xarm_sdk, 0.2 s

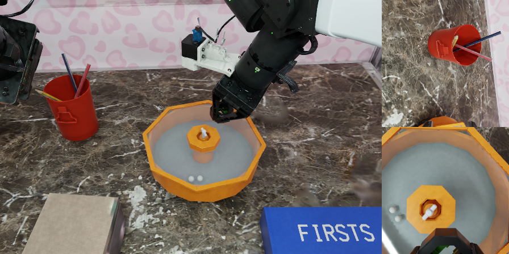R 366 -64 171, 22 35 -91, 85 -53 0, 39. L 342 233 265, 62 10 -78, 78 -24 58, 27. Camera -56 19 543, 71 -4 -70, -6 -100 0
right.set_servo_cartesian([365.6, -64.1, 171.1, 180.0, -24.6, 58.2])
right.set_gripper_position(341)
left.set_servo_cartesian([341.8, 233.2, 264.7, 143.2, -12.8, 82.5])
left.set_gripper_position(241)

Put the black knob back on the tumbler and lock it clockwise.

right.set_servo_cartesian([365.6, -39.7, 175.9, 179.1, -26.0, 60.7])
right.set_gripper_position(235)
left.set_servo_cartesian([341.8, 233.1, 264.5, 143.3, -12.8, 82.4])
left.set_gripper_position(248)
